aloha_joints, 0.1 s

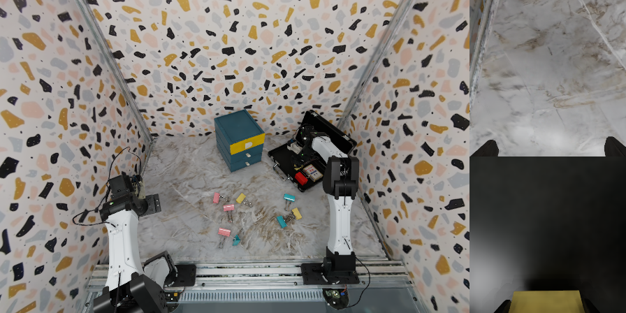R joints 0 140 118 -58 -5 -29, 513 -291 36, 18 8 -98, 50 -87 2, 48. L joints 26 56 48 -56 5 10, 214 397 164, 44 12 -89, 26 -96 0, 76. Camera -123 51 877, 64 0 -77, -1 -100 -1
[0.462, 0.984, 0.845, -0.970, 0.086, 0.180, 0.85, -0.003, 2.441, 2.055, -1.016, -0.081, -0.514, 0.54]

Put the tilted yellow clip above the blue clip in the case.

[0.462, 0.984, 0.845, -0.970, 0.086, 0.180, 0.85, -0.002, 2.441, 2.040, -1.009, -0.102, -0.526, 0.36]
